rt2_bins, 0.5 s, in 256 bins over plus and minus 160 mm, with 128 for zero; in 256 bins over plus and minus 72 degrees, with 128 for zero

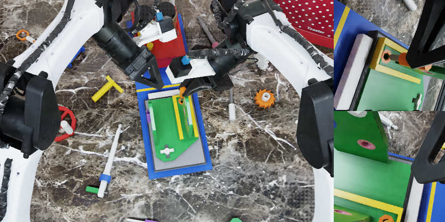R 343 -40 92, -28 64 -72, 91 41 1, 14. L 358 29 101, -38 -61 -69, -61 -40 68, 33. Camera 1 -2 853, 36 1 -93, 0 -100 -1

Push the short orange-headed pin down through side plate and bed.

0 128 128 128 128 128 128 255 128 128 128 128 128 128 163
